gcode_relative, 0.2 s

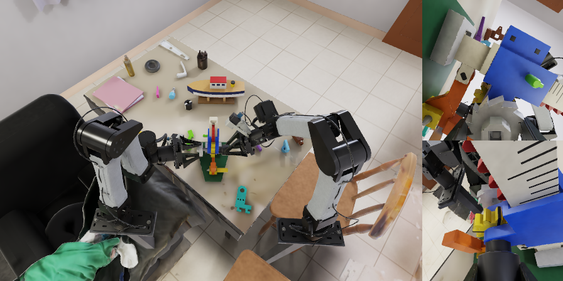R 251 -30 91, -24 88 -41, 89 3 -46, 36. L 244 73 90, 25 -96 -11, 46 2 89, 49. Camera -189 0 857, 53 3 -85, 5 -100 -1

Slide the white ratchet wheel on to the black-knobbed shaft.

T1 G91 G1 X0.0 Y0.0 Z0.0 A0.0 B0.0 C0.0 S0.0
T2 G91 G1 X0.1 Y-6.6 Z-0.7 A0.0 B0.0 C0.0 S46.5
